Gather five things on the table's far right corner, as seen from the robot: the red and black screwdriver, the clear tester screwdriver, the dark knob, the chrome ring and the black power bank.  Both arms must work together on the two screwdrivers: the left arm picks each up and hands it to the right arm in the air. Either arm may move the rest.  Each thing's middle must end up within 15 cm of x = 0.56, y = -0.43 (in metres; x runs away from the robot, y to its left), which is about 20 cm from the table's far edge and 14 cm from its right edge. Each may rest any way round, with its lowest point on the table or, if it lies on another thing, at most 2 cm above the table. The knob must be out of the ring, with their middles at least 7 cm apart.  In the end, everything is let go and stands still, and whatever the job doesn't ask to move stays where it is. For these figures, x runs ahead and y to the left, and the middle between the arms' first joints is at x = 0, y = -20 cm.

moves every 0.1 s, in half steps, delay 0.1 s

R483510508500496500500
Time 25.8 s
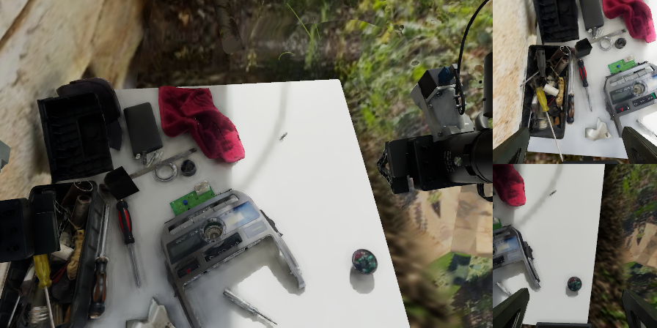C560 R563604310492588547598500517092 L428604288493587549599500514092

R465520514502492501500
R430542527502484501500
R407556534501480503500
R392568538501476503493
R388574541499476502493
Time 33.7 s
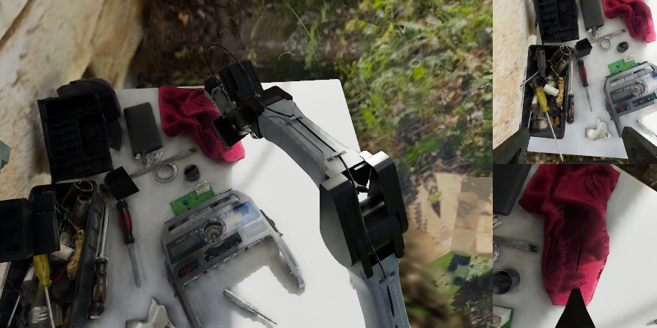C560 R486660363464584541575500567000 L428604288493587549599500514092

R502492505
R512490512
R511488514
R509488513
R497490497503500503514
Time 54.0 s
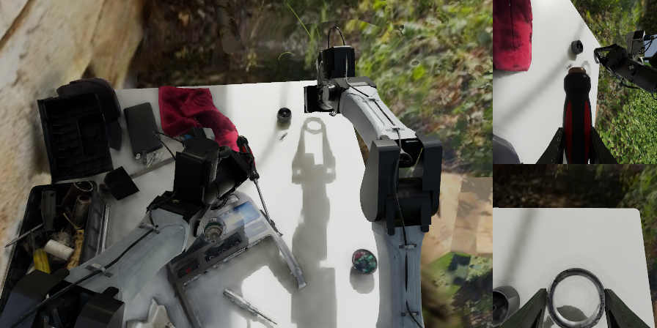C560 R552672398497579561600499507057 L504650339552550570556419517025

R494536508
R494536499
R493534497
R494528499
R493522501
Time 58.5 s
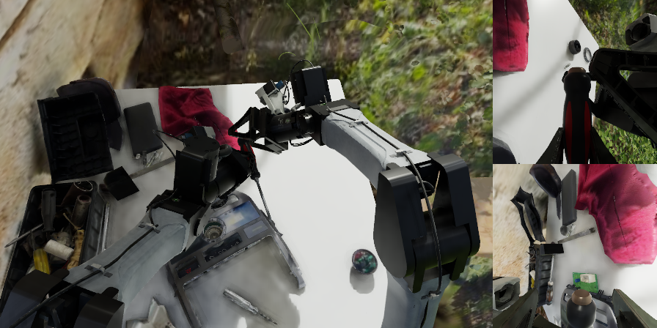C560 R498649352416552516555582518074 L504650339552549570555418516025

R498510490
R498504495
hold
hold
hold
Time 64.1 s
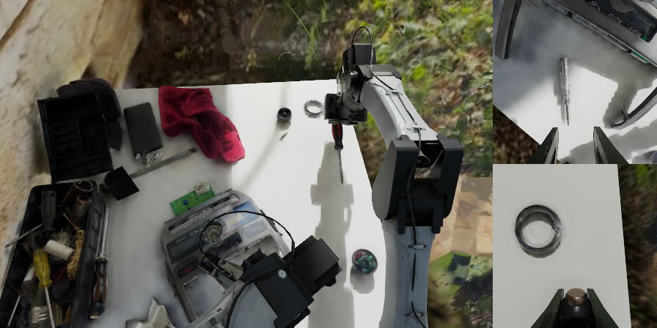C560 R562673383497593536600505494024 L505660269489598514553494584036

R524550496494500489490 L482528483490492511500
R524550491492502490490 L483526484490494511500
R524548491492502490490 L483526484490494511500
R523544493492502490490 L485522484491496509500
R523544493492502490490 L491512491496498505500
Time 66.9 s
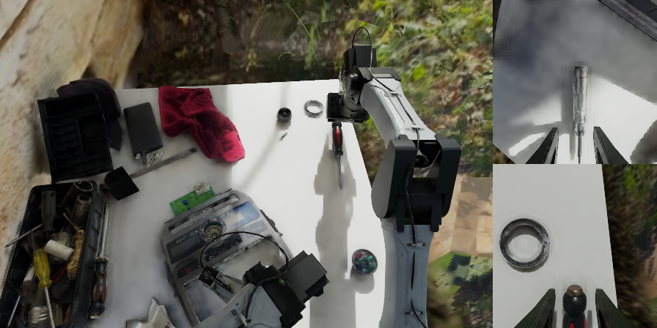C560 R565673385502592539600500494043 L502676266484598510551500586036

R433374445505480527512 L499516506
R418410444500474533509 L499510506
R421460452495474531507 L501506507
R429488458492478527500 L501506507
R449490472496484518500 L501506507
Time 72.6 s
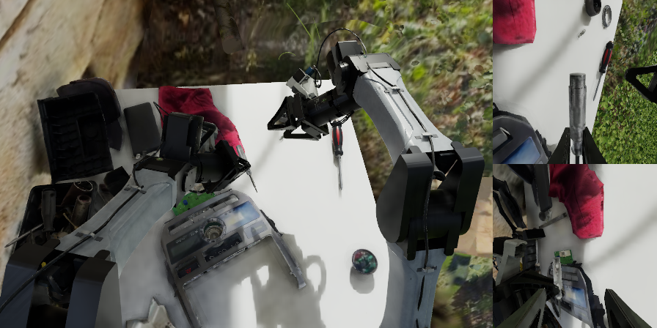C560 R516646353424565502564575516059 L503654336568562538558422523013

R412512475493498519500 L519466507509512491490
R430508479492502512500 L516470508508508493490
R452498484494504508500 L515470509508508493490
R465492486495504506500 L514472509506506492490
R479484488496502505500 L512478508505506494490
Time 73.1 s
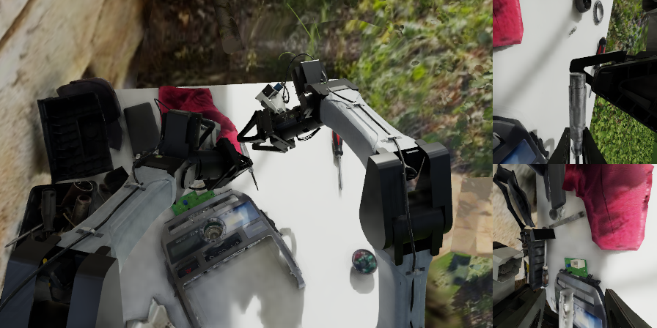C560 R501654351419558500557580516059 L504651337572559537556419518013

R488478488497502505500 L507488503
R491476491 L504496502
R492476490
R491474491
R491474491
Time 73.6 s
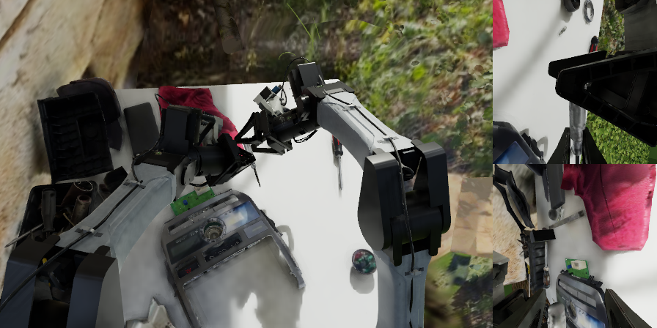C560 R500655350419558499557581514059 L505649338574557536555418516013

R491472491
R492472494505498504500
R495478497
R498488499
hold
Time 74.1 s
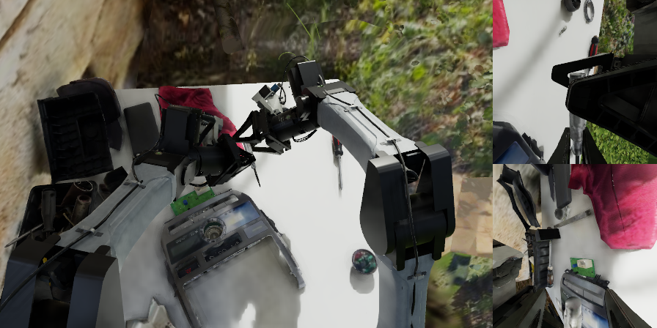C560 R499652349417556500555582515059 L505649338574557536555418516013

hold
hold
R502500501500500500460
R502500501500500500460
R502500501500500500462
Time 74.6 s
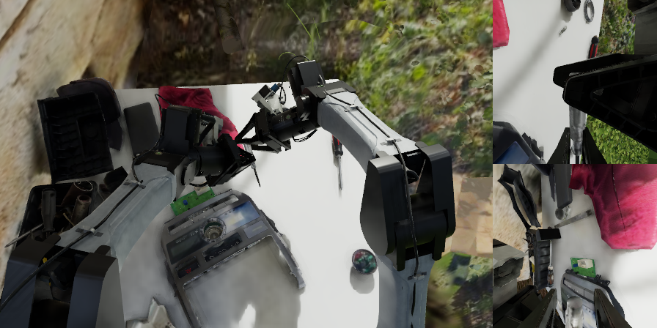C560 R499651349417556500555582515029 L505649338574557536555418516013

R502500501500500500480
R501502503500500500488
R501502503500500500488
R501502503500500500488
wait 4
L500500500500498500519
L500500500500498500519
L500500500500498500514
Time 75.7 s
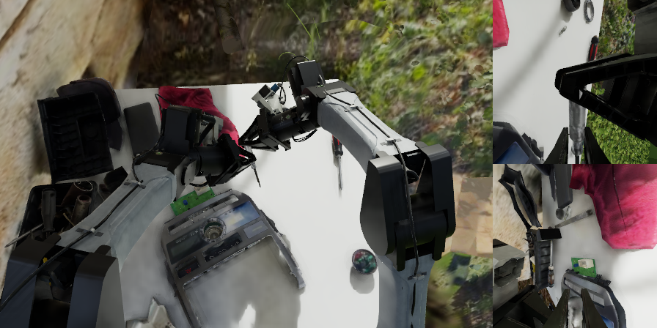C560 R499651349417556499555582515013 L506649338574556536555418515023

hold
hold
hold
L475484486
L453466474
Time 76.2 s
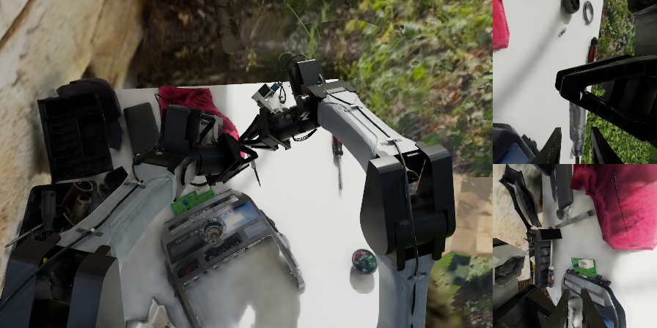C560 R499651349417556500555582516013 L505649338574557537555418516030

R519506507502502490490 L407450477501496512507
R537510515505504480490 L376432487511496525507
R573518534514506460490 L366450533521494545516
R607528554522510444490 L368470576532492563513
R634540568526512429490 L370498596531490576520
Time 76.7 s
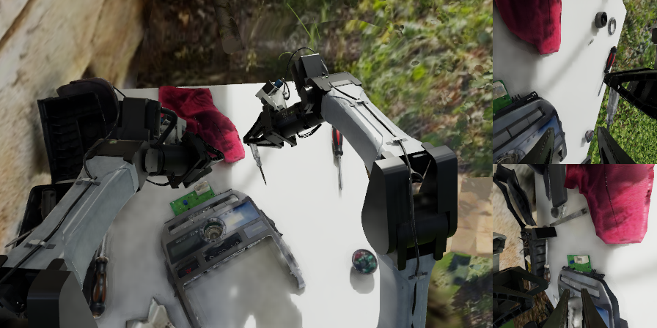C560 R504649350423563501563576516012 L484645337562568539564428525046

R646554570526512420490 L362536597521486583514
R651560568524512414490 L353560595512480587519
R657558566523512412490 L344558593510478588514
R662562564521514411490 L344552593511478586515
R667566564517514411490 L344552589509480581509
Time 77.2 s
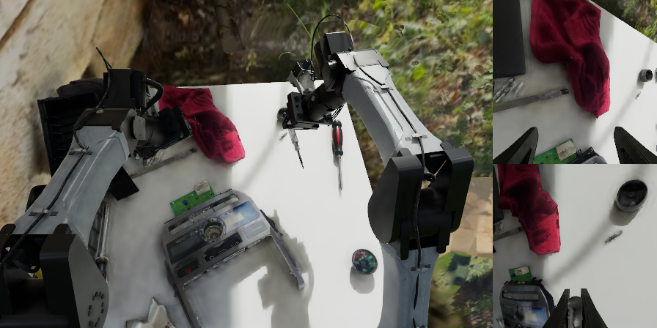C560 R528653363458589519590538522012 L460651357520582554589462525078

R640594549505512427490 L362552575506482567505
R612616539493508444490 L379550561503486554500
R577620520488506464490 L412536543501490540500
R552610511489504475490 L438522533502496529500
R535578505494502484490 L465508519502498519500
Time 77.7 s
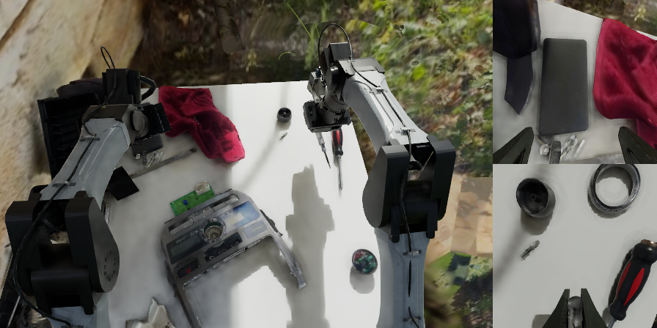C560 R547669371490597521598506519012 L438663370486581557594493534085

R527564495494502489490 L479498512501500512500
R523556489492504490490 L486496507500500509500
R522550486492504490490 L489498506499500506500
R524542487492504490490 L489502504
R522540486491504491490 L491502505
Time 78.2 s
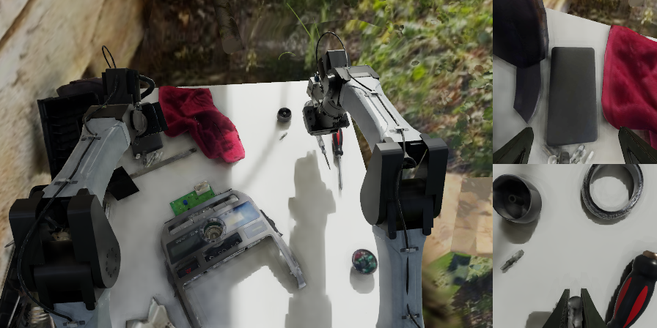C560 R548674372492597522598504520012 L435662372481579558594497534085

R521538488491504491490 L493504501
R521538488493506492490 L494506499
R518534489493504492490 L496504498
R512520492496504494490
R507508499
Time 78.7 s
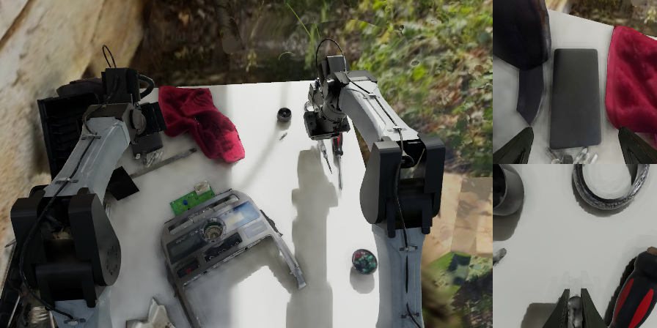C560 R550678371495598519598501519012 L434663372480579557594499534085

hold
hold
hold
hold
R498500499499500502515 L499514506
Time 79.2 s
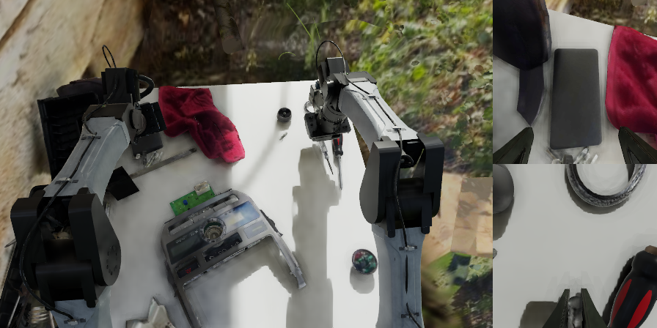C560 R551679371496598519598500518012 L434663372480579557594499534085

R498500499499500502515 L496528514
R497476521510500502512 L493552521500502500500
R495454540518500504500 L489568524
R495428531519500502500 L492568518
R497402516521500503500 L496560514
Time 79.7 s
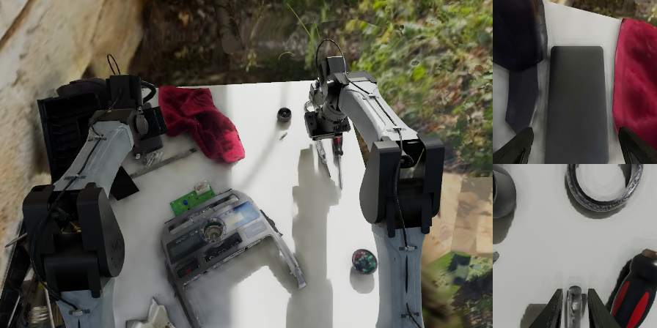C560 R551678372496598521598500518026 L433672375480580557594500534085

R511370490518500504507 L500540509
R523328469518500504507 L504526506
R554318450514500502523 L504516502
R578336437508498502520 L503516497
R590372425499496502529 L503514497
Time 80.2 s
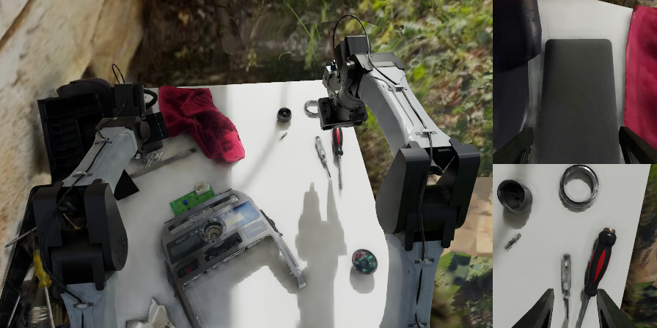C560 R557658367497597525599499515048 L432678377479579558594500534085

R592396421495492502520 L504514495
R574412431497490503522 L504514495
R558414445501488503513 L504514495
R534420465505488503511 L504516495
R518422480513488501505 L503516493
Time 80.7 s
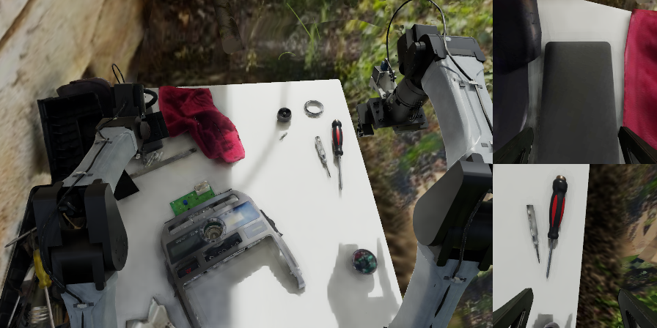C560 R577646352498599513599500512086 L432677378479578559594500534085

R503430495514488502500 L503514493
R495436497514490502500 L503510495
R491442500514492502500 L503504499
R490448502514492502500
R490448502514492502500
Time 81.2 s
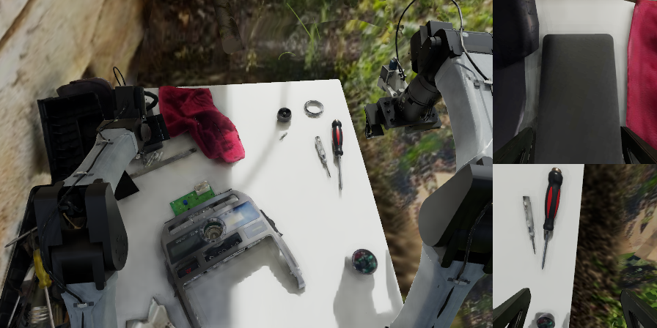C560 R579643350498599513599500515089 L432679377480579558594500533085

R490448502514494502500
R493452501514494502500
R495466502510496502500
R497486501
hold
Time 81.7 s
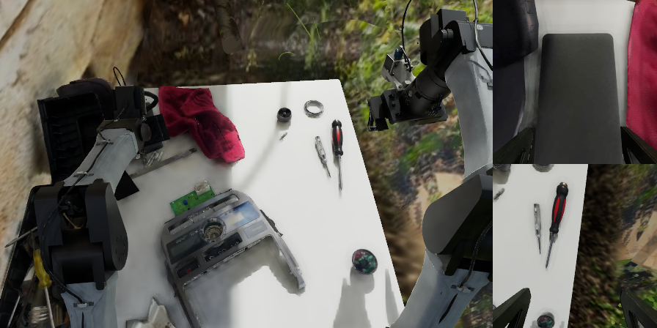C560 R578636350496598520598500518089 L432679377480579557594500533085

R501510498
R501508498
R501510498
R501508498
R501508498
R501508498
R501508498
R501508498
R501508498
R501508498 L500500500500500500460
R501508498 L500500500500500500460
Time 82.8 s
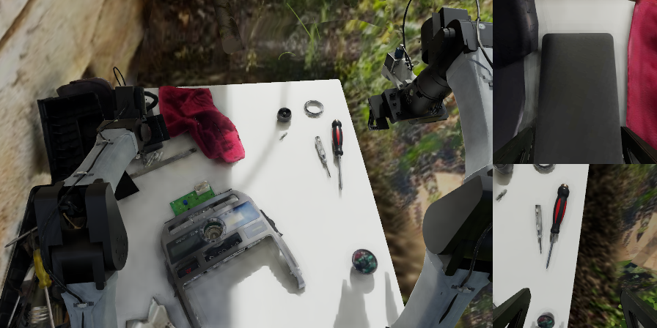C560 R578635350496598520598500518089 L432679377480579557594500533076

R500508500 L500500500500500500460
R501508498 L500500500500500500460
R500508500 L500500500500500500460
R500506500
R500504500
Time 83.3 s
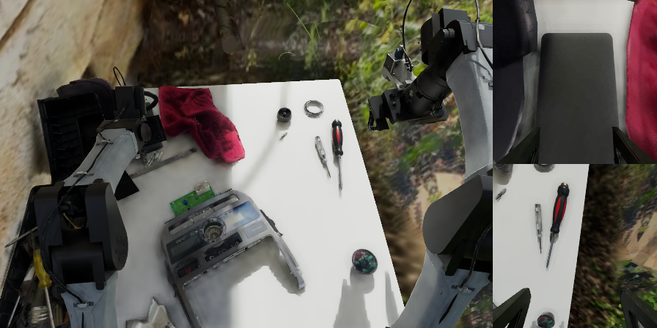C560 R578636350496598520598501518089 L432679377480579558594499533067

R500504500
R500504500
R500504500
R500504500
R500504500
R500504500
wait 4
L499486513508500502490
L497472525515500500490
L497458536522500501490
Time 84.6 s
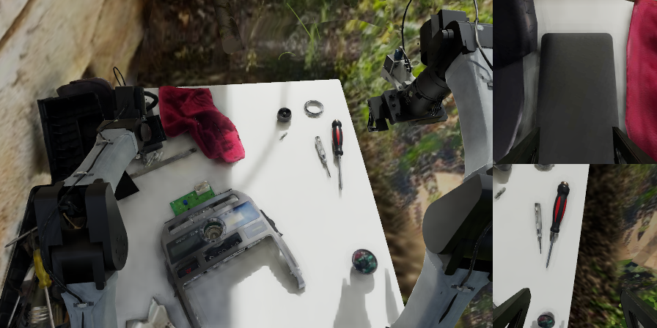C560 R578636350496598519598501518089 L432679377480579558594499533067

L497446540523500502490
L497428545526500501490
L494408550530500503490
L502382538525508503490
L511356525520514505490
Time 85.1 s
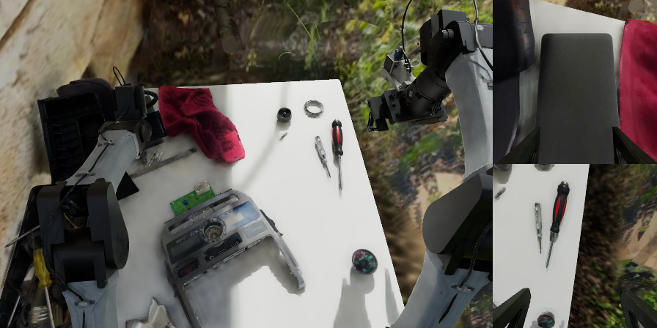C560 R578636350496598519598501518089 L432678381481575563595497532067

L547332502515534505490
L579304490517550506490
L620300483524566505490
L651320478529574504490
L677360470525582503490
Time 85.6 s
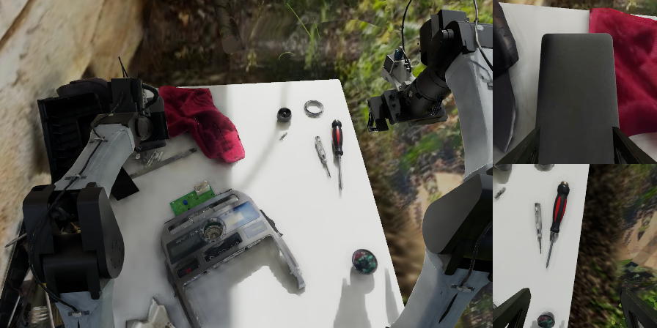C560 R578636350496598519598501518089 L444667374497578562600499506067

L685396462517584501490
L679414455515582500490
L671412454516580499490
L667400454519580498490
L670392457520580494490
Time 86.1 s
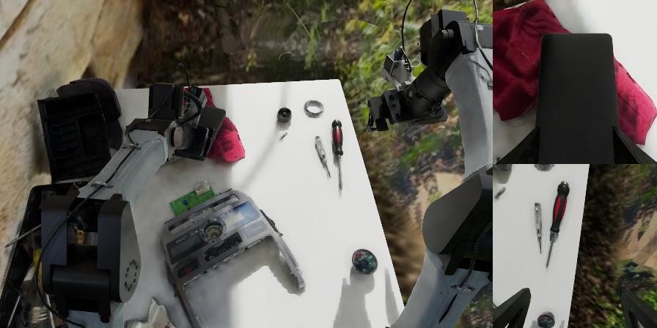C560 R578636350496598519598501518089 L475668364524581553592498462067

L672388456521582492490
L676384462524582491490
L675396473527578488490
L673428474524576487490
L632498477513556491490
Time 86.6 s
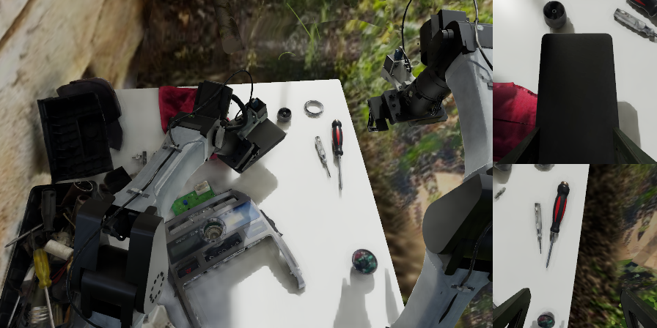C560 R578636350496598519598501518089 L506663353546582535564497423067

L590550482506538492490
L554556494505522494490
L525544503506510492490
L516518503506506492490
L516500503507506490490
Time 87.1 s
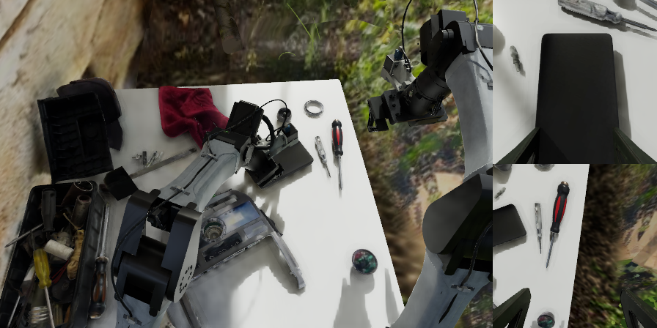C560 R578636350496598519598501518089 L519678349552582525547497412067

L513492500503506493490
L512490497501504494490
L512488497501504494490
L511488496501504494490
L511490496501504494490
L511488496501504494490
L511490496501504494490
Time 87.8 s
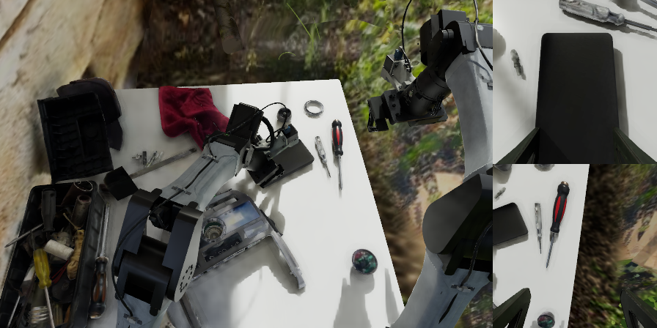C560 R578636350496598519598501518089 L520679350553580527547499412067

L511490496500504496490
L507488499
L506488501
L506488501
L505490503
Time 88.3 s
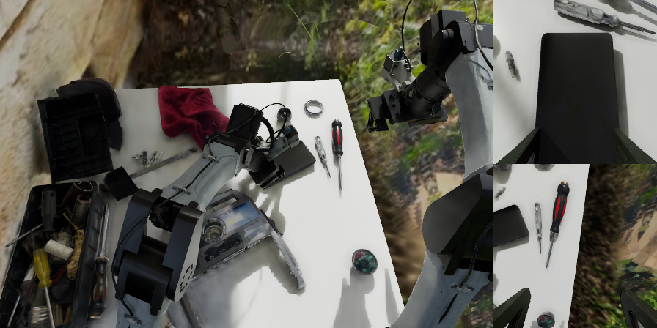C560 R578636350496598519598501518089 L521679349555580525546497411067

L503490503
L503490503
L503490503
L502490505
L500490504
L502490505
L502490505
L502490505
L502490505
L502492505
L502492505503500499520
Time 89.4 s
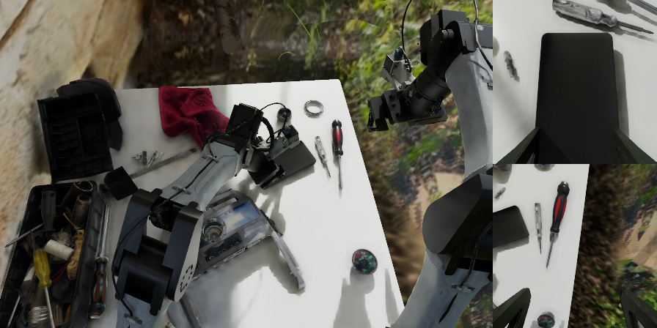C560 R578636350496598519598501518089 L521679349555580525545496411067

L500492504503500499520
L500494504503500499517
L494510495
L493512492
L493512492
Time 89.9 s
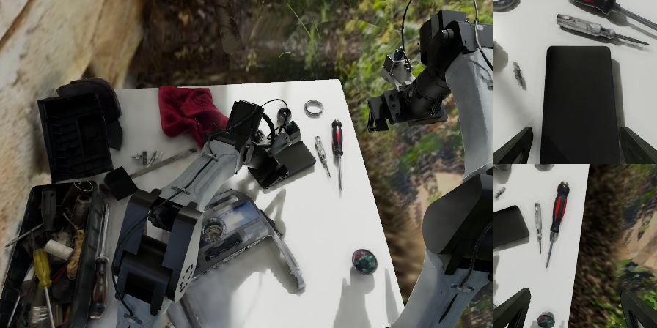C560 R578636350496598519598501518089 L522677351557578526545498411086

L499486511506498501500
L506458529514498498500
L504434520510498498500
L498410508507498499500
L485384480502498501500
L476358462502498501500
